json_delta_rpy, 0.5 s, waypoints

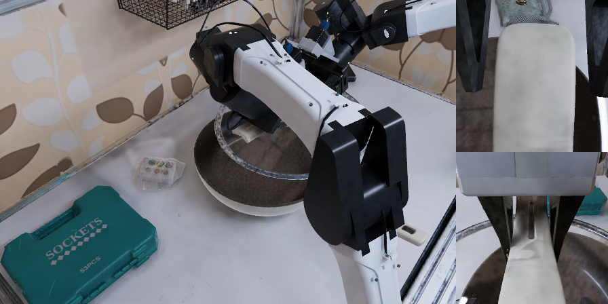R 377 3 226, 7 93 -37, 100 -9 -2, 67. L 384 58 211, -8 -69 -72, -100 8 3, 35. Camera 79 538 673, 48 -53 -70, -74 -67 0

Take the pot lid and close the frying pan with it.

{"right": {"position": {"x": 0.2, "y": 0.0, "z": -0.1}, "grip": 0.26}, "left": {"position": {"x": -0.5, "y": -0.4, "z": -1.7}, "rotation": {"roll": 0.2, "pitch": 0.3, "yaw": 0.0}, "grip": 0.00}}
